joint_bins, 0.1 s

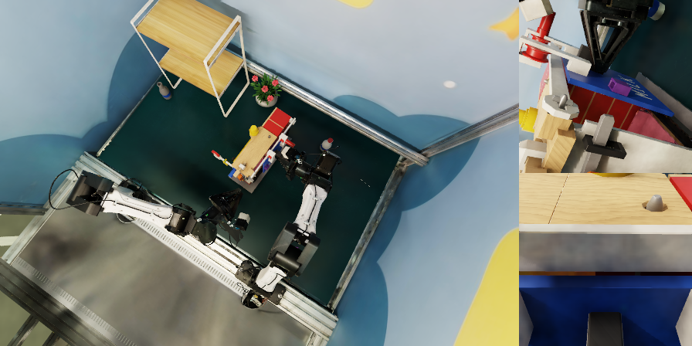R joints 5 120 85 -25 -74 -59, 436 -111 146, 6 96 -27, 100 -6 1, 12. L joints -77 98 55 17 -62 39, 233 -66 182, 95 -23 -21, -29 -41 -87, 17. Camera 183 -180 1007, 18 11 -98, 53 -84 1

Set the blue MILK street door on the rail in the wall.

129 128 127 130 128 130 0 128 128 128 128 128 128 47
